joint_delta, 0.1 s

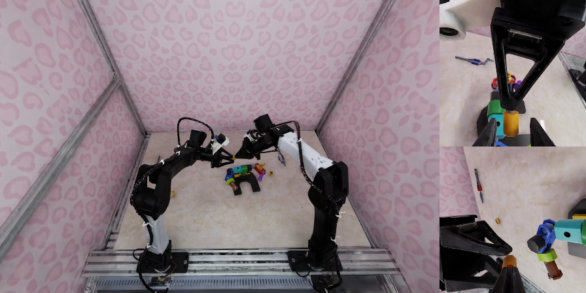R joints 25 114 107 -55 -39 43, 387 -12 206, 6 72 -69, -12 -68 -72, 5. L joints -18 108 78 -14 66 29, 379 20 194, -1 -96 -29, -97 -6 23, 35. Camera -133 67 872, 66 0 -75, -1 -100 -1

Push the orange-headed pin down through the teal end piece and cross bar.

R500500500500500500495 L494500500509487497499
